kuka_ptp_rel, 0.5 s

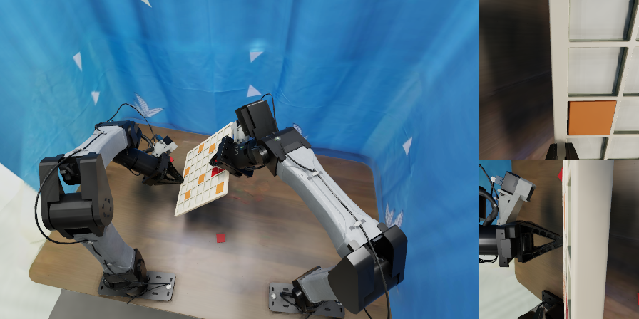R joints 33 83 79 -50 -27 46, 265 35 241, 18 66 -73, 1 -74 -67, 22. L joints 11 99 66 -70 48 16, 275 154 116, -2 -76 -65, 2 -65 76, 7. Camera -104 -40 836, 55 2 -84, 8 -100 2

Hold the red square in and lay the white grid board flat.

R: PTP_REL {A1 0.24, A2 -0.26, A3 -0.22, A4 0.17, A5 0.08, A6 0.39}
R: GRIP(0.0)
L: PTP_REL {A1 0.07, A2 0.00, A3 -0.06, A4 -0.03, A5 -0.09, A6 0.12}
L: GRIP(0.0)
